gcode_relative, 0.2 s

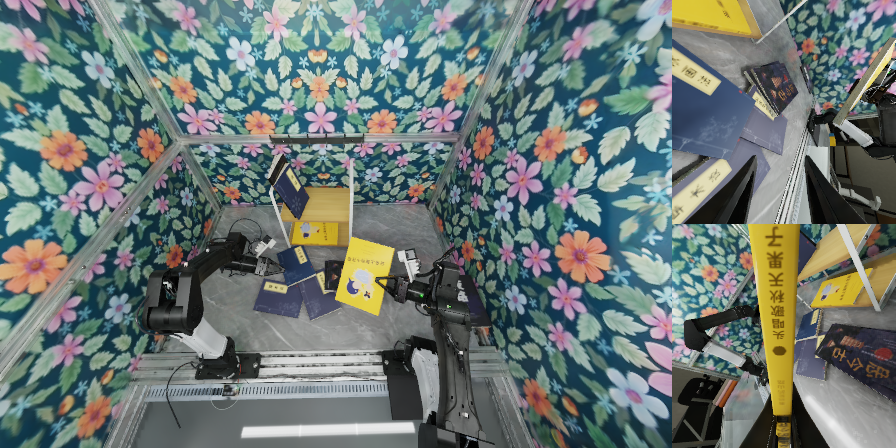R 177 -187 259, 45 86 -25, 50 -47 -73, 11. L 281 153 143, 1 -92 -40, -44 -36 82, 51. Camera -120 -48 891, 64 -1 -77, -2 -100 0

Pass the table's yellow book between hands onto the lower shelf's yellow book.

T1 G91 G1 X4.4 Y2.4 Z-0.1 A2.2 B1.3 C-4.2 S0.0
T2 G91 G1 X8.4 Y11.1 Z-13.7 A-0.5 B4.9 C6.7 S50.1
